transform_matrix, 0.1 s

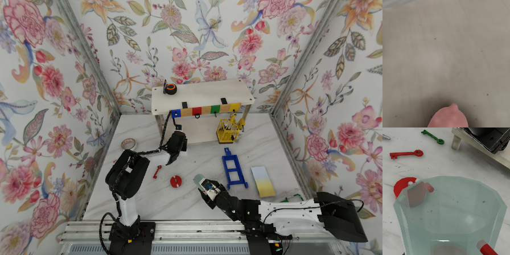R 163 -21 126, 71 59 -39, 69 -69 21, 52. L 454 105 79, 81 -11 -58, -13 -99 0, 57. Camera -110 31 878, 64 1 -77, 0 -100 -1
right matrix: 0.144 0.693 0.706 0.163 0.422 -0.688 0.590 -0.021 0.895 0.213 -0.392 0.126; gripper: 0.052
left matrix: 0.577 -0.135 0.806 0.454 -0.080 -0.991 -0.108 0.105 0.813 -0.002 -0.582 0.079; gripper: 0.057

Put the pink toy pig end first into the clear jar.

right matrix: 0.145 0.693 0.706 0.163 0.423 -0.689 0.589 -0.022 0.894 0.214 -0.393 0.126; gripper: 0.011
left matrix: 0.572 -0.136 0.809 0.455 -0.079 -0.991 -0.111 0.104 0.817 0.000 -0.577 0.079
